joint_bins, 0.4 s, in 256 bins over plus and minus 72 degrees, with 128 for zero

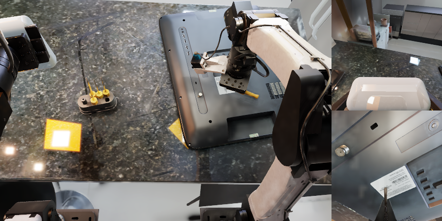R joints 5 109 80 -61 6 -64, 350 -219 77, 1 -11 -99, 93 -36 5, 2. L joints 3 58 48 -15 -8 -5, 349 271 279, 90 19 -40, 21 -98 2, 89. Camera 3 -6 716, 39 -5 -92, -1 -100 5

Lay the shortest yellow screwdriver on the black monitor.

128 128 128 128 128 129 0 128 128 128 128 128 128 131
